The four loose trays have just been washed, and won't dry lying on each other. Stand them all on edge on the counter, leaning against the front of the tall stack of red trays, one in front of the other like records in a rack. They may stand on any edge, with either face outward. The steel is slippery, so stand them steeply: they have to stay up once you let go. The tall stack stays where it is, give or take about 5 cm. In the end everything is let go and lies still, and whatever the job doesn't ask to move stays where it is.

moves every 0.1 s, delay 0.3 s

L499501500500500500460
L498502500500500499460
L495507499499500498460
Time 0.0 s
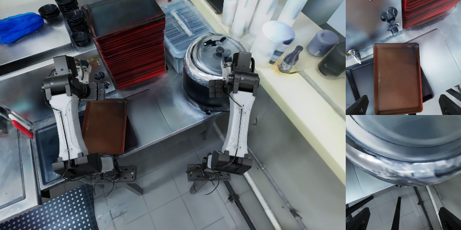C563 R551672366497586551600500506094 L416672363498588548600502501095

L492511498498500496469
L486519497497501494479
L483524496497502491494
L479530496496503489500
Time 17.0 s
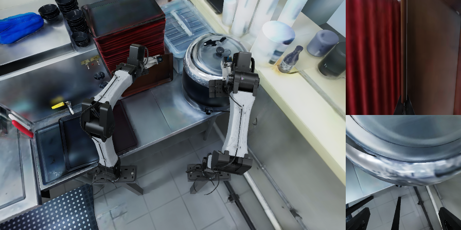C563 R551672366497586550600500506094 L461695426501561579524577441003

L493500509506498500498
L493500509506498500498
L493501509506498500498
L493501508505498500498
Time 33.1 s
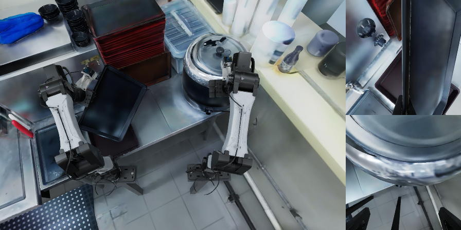C563 R551672366497586550600500506094 L415682369517584551588510453005

L533474562516508528496
L532475563518507526496
L532475563520507525496
L529476562521506523496
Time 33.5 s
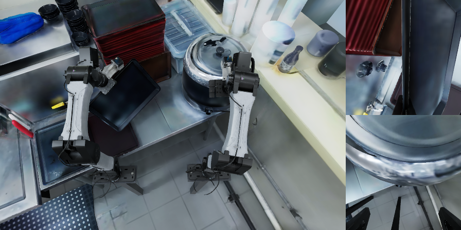C563 R551672366497586550600500506094 L433679383507585552570533437005

L528477560521506522496
L525477557521505520496
L523476555522505518496
L519475550521504515496
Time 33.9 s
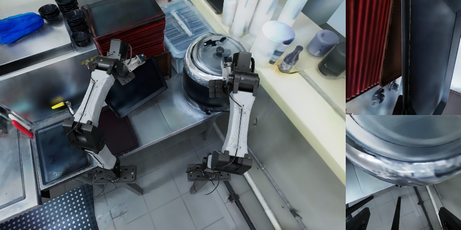C563 R551672366497586550600500506094 L450681400495581558549553431005

L517474546520503513496
L513472541519502510496
L511471536519502508496
L508471530517501506496
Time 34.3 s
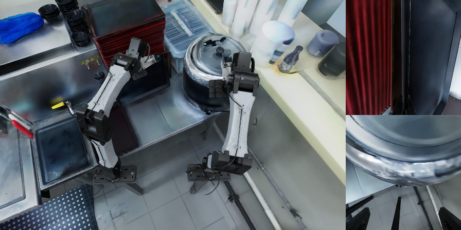C563 R551672366497586550600500506094 L458685410488576564535563431005

L506470527516500505496
L504470524515499503496
L503470521515499502496
L501471518514499502496
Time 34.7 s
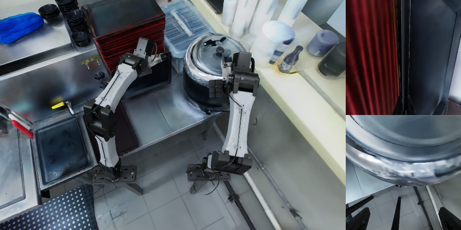C563 R551672366497586550600500506094 L463686417486571569526570434005

L500470516513498501496
L500472515513498501496
L500472514512498500496
L500472513512498500496
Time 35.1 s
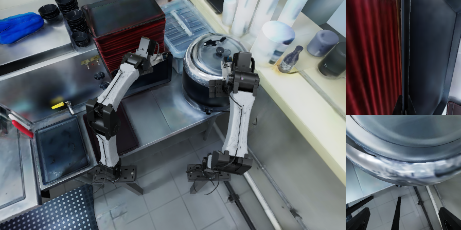C563 R551672366497586550600500506094 L464686419485569571524572435005

L500473513512498500496
L500473513512498500496
L500473513512498500496
L499473513512498500496
L499473513512498500496
L499475511511498499496
L500476510510498499496
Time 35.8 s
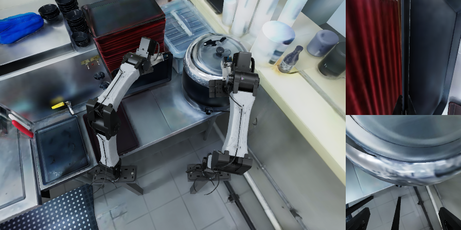C563 R551672366497586550600500506094 L464685419484568572524573436005

L500477509509499499496
L500478509509499499496
L500478509509499499496
L500478509509499499496
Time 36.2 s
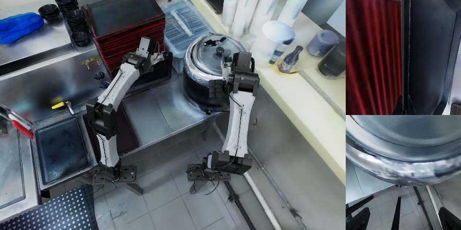C563 R551672366497586550600500506094 L464685420484567573524574437005

L500478509509499499496
L500478509509498499496
L500478509509498499496
L500478509509498499496
L500478509509499499496
L500478509509499499496
L500480508508499499496
L500483506507499499496
L500483506506499499496
L500484506506499499496
L500484505506499499496
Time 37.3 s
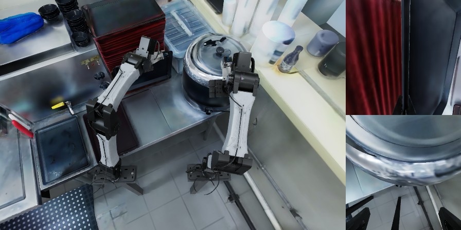C563 R551672366497586550600500506094 L464683421484565574524576439005

L500487505505499499496
L500488505505499499496
L500488505505499499496
L500489505505499499496
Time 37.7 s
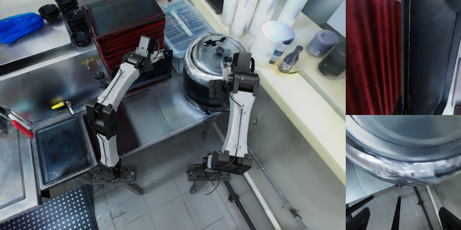C563 R551672366497586550600500506094 L464682421484564575524576440005

L499490505505499499496
L499493507503499499496
L498497509
L497504512500498498496
L497510513498498498496
L496514514497498497496
L493517512496498497496
L492515509497498496496
L494512508499498496496
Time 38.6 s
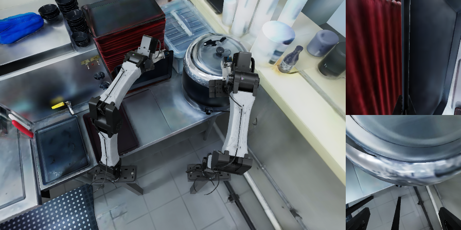C563 R551672366497586550600500506094 L465686424484566573524574438005

L496508507501498496496
L497509506501498497496
L497512506501498497496
L497513506501498498496
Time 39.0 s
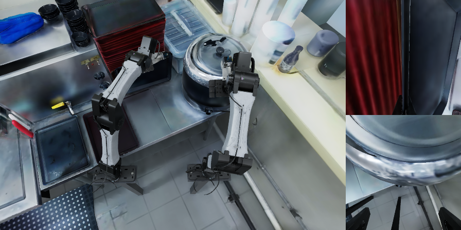C563 R551672366497586550600500506094 L464691426484570570525571434005

L496511506502498498496
L496509506502498498496
L496508506503498497496
L496507505502498498496
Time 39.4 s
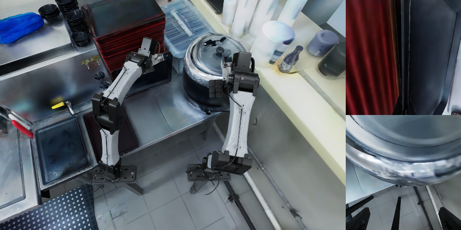C563 R551672366497586550600500506094 L464695426484571569525570433005

L495507504
L495506502
L495506501
L495506501
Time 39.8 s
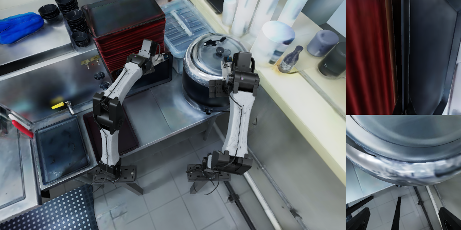C563 R551672366497586550600500506094 L464696427484570570526571435005

L495506501
L494505501
L495505500
L494505500
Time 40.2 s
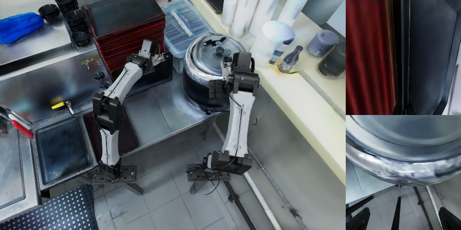C563 R551672366497586550600500506094 L464696427485569570526572435005

L495505500
L494505501
L494505500
L495505500
L495505500
L494505500
L494505500
L495505500
L494505500
L494505500
L494505500
L495505500
L495505500
L495505500
L495504499
L495504499
L495504499
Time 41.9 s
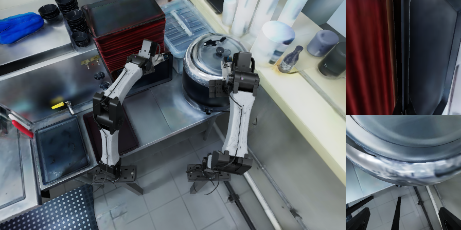C563 R551672366497586550600500506094 L464697428485569571527572436005

L495504499
L495504499
L496504499
L497503498
L497503498
L497503498499500500516
L497503498499500500516
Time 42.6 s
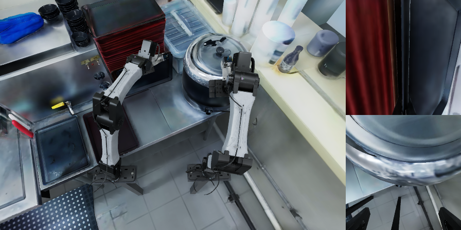C563 R551672366497586550600500506094 L464697428485569571528572436005

L497502498499500500513
L496497500
L497497500
L496497501
L497496500
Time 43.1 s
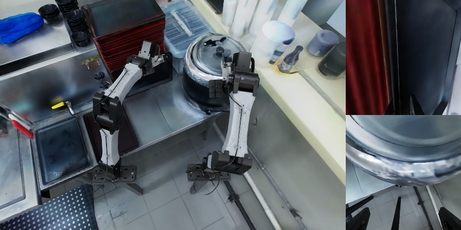C563 R551672366497586550600500506094 L464698427485570570527571435020

L497496500
L497494499
L497491499
L498486497
L499481495
L500473490
L502465486
L504460476
L504456467503499499500
L498463456502497495500
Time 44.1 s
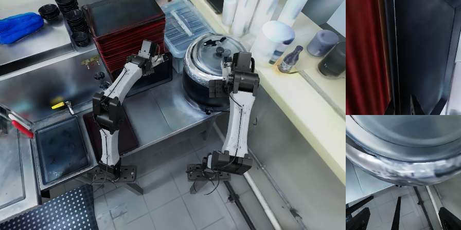C563 R551672366497586550600500506094 L464697426484571568527570434020

L490478449499494492500
L475500449494489486500
L468513453491485481500
L460520455489482476500
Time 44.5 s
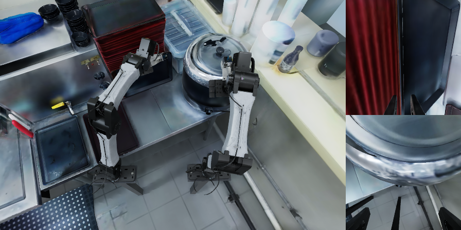C563 R551672366497586550600500506094 L463688418484570570528571435020

L458522454489480473500
L460521451489480471500
L463520450490480469500
L466521450490480469500
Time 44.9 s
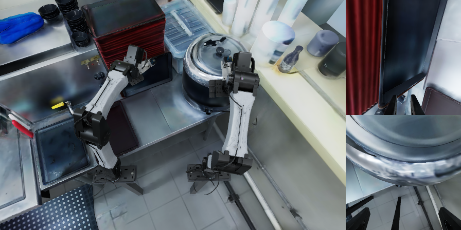C563 R551672366497586550600500506094 L447694403485580559552557436020

L468523450490480469500
L471524450490480469500
L472524450490480468500
L474524450491480468500
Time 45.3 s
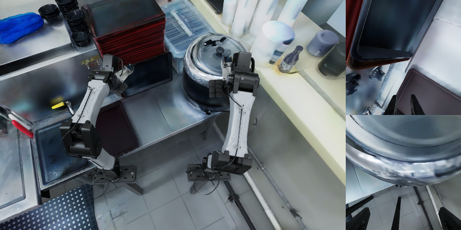C563 R551672366497586550600500506094 L429702389494588547579533448020

L476524451492480469500
L479524451493480469500
L480522452494481470500
L481521453495481470500
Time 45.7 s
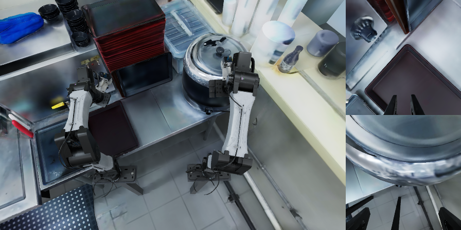C563 R551672366497586550600500506094 L412712374507593537595505471020

L482520455496482471500
L486522458496484472500
L488524460496485472500
L491521463498487474500
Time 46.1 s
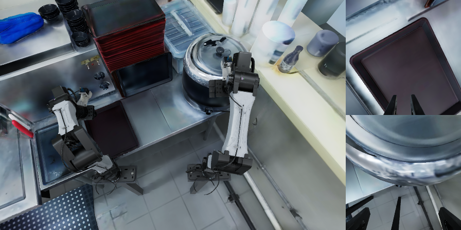C563 R551672366497586550600500506094 L398720358519592535598479500020

L492518465499487476500
L496515469500488478500
L498513473501489479500
L503511481501492481500
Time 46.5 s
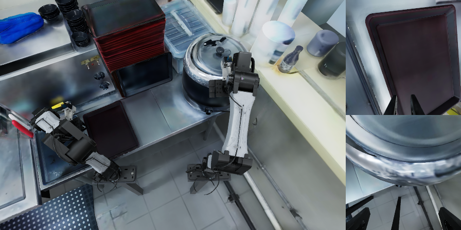C563 R551672366497586550600500506094 L388728347529589535590462520020

L506510487502494483500
L512508497502497487500
L516507504503498490500
L518506508503500492500
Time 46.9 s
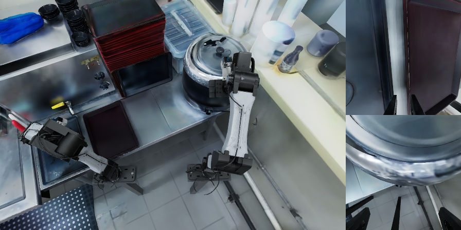C563 R551672366497586550600500506094 L381736336538585538579449535020

L517506510503500493500
L514504510503499494500
L514502509502499493500
L512500507502499493500
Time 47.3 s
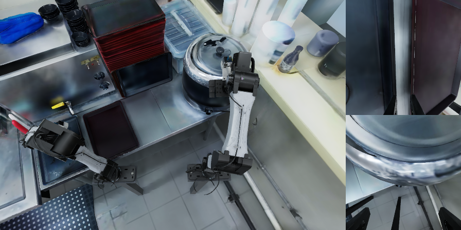C563 R551672366497586550600500506094 L383739336540583539577447536020

L512498506502499493500
L512498505502499493500
L513497505502500492500
L513497505502500492500
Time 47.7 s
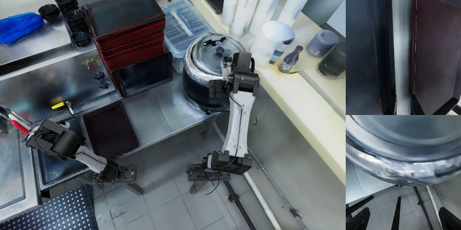C563 R551672366497586550600500506094 L383741337539583539577447536020

L513496505501500492500
L513496505501500493500
L512496505501500493500
L512496504502499493500
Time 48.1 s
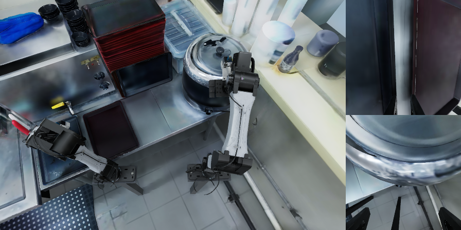C563 R551672366497586550600500506094 L383741337539583540577447536020

L512495504502499493500
L512495504501499493500
L512495504501500492500
L512495504502500493500
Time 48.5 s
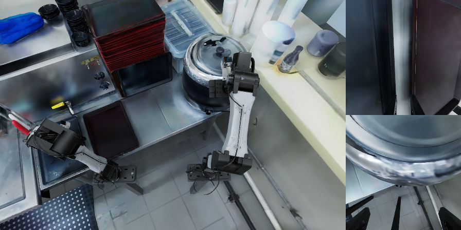C563 R551672366497586550600500506094 L383742337539583540577447535020

L512495504502500493500
L512495504501500493500
L512495504501500493500
L512495504502500493500
L512495504502500493500
L512495504501500493500
L512495504501500493500
L512495504502500493500
L512495504502500493500
L512495504501500493500
L512495504501500493500
L512495504502500493500
L512495503502499493500
L512495504501500493500
L512494504501500493500
L512494504501500493500
L513492504502499493500
L514490505502499493500
L517491506502500493500
L520492506502500493500
L520494507502500493500
L519496508502499494500
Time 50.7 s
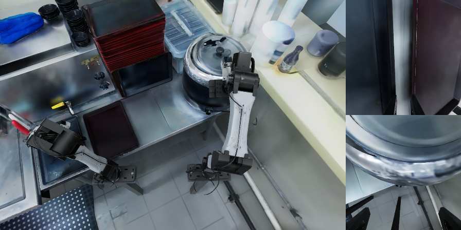C563 R551672366497586550600500506094 L383742337539583540577447536020

L515497509502499495500
L514498509502499495500
L513498510503499495500
L514499510503499495500
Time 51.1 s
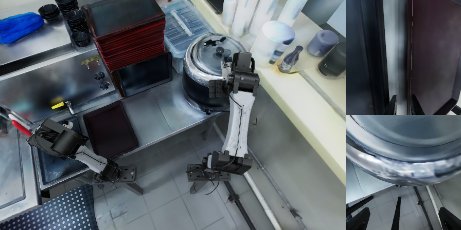C563 R551672366497586550600500506094 L387743338541583538576446536020

L514500509502499495500
L514500509502499495500
L513500509502499495495
L513500508502499495495
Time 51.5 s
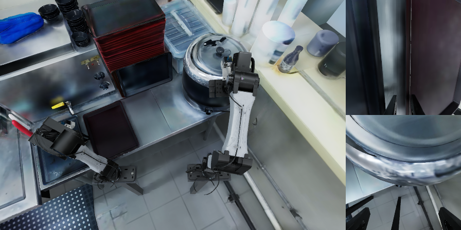C563 R551672366497586550600500506094 L388745339541583539576446536020

L513500508502499494491
L514500507502499494494
L513499507502500494500
L513499506502500494500
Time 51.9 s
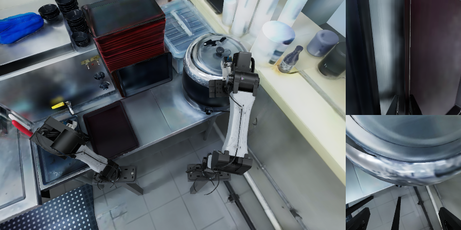C563 R551672366497586550600500506094 L389747341540583539576446536014

L512498505502500494500
L512497504501500493500
L512497503501500493491
L512497503501500493491
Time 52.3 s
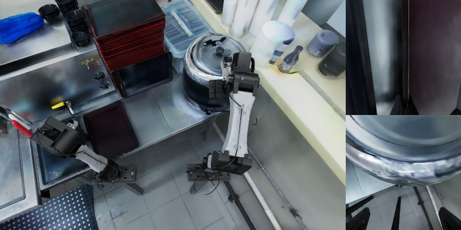C563 R551672366497586550600500506094 L389747342539583540577447536009

L510498502500500495500
L509499501500501496500
L509499501500501496500
L509499501500501496498
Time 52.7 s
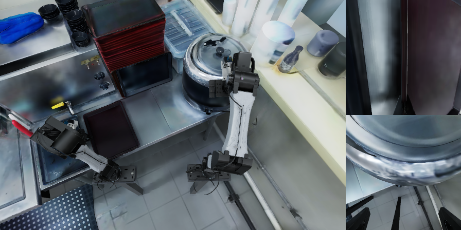C563 R551672366497586550600500506094 L390747342541582541575444536003

L508498501500501496498
L508496501500502496498
L508494501500502496498
L508488502500502497498
L509482502500502497498
L512473505501505498498
L516465508503507500498
L524460514506513503498
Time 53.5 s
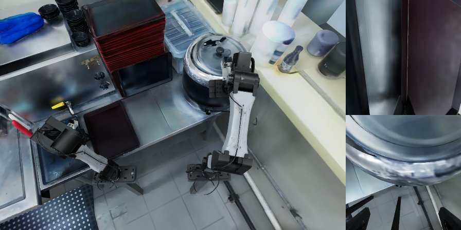C563 R551672366497586550600500506094 L391747342541581542574444536003

L531456517510517504498
L538450522512522506498
L542446525513524507498
L545441530514526509498
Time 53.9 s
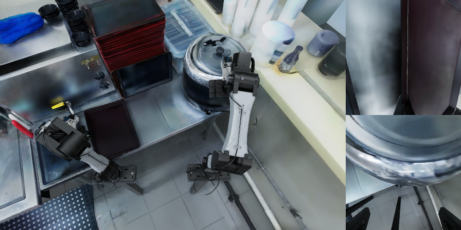C563 R551672366497586550600500506094 L393740345539583540581448529003

L546438531514527511498
L546437532512527513498
L544438531510526515498
L542440532508524517498
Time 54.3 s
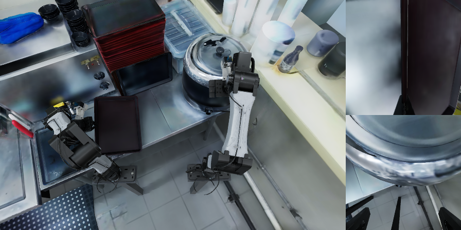C563 R551672366497586550600500506094 L404726354537584541592460500003

L540442532507521519498
L538446534507519521498
L536449536507517523498
L533457538507515525498
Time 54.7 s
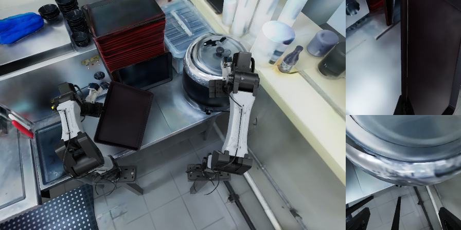C563 R551672366497586550600500506094 L419706367531586541592485463003

L531463540507514527498
L529469541508513528498
L528470543510512529498
L527475544512512529498
